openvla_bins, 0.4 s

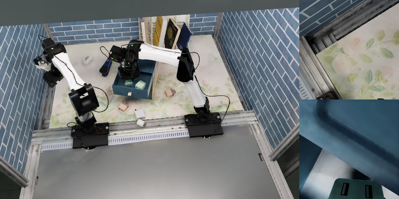R -115 -101 1282, -16 48 87, 94 -20 28, 42. L -465 -88 1194, -39 48 79, 42 -67 61, 57. Camera 1150, 0 -61 -79

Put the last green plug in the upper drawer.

128 128 128 128 128 128 78 128 128 128 128 128 128 156
